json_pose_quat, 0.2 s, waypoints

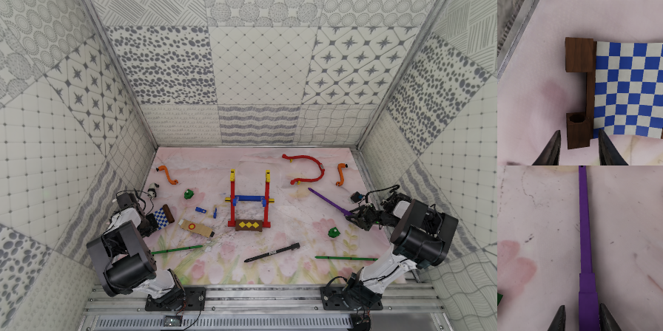R 303 -394 27, 45 48 -75, 71 -70 -2, 32. L 233 468 29, 19 15 -97, 55 -83 -2, 37. Camera -118 57 881, 64 -1 -77, 0 -100 0
{"right": {"position": [0.303, -0.394, 0.027], "rotation": [0.147, -0.865, -0.358, -0.321], "gripper": 0.032}, "left": {"position": [0.233, 0.468, 0.029], "rotation": [0.044, -0.951, -0.284, -0.114], "gripper": 0.037}}

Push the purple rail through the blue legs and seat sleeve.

{"right": {"position": [0.306, -0.398, 0.024], "rotation": [0.134, -0.865, -0.362, -0.320]}, "left": {"position": [0.237, 0.471, 0.028], "rotation": [0.049, -0.950, -0.283, -0.122], "gripper": 0.036}}
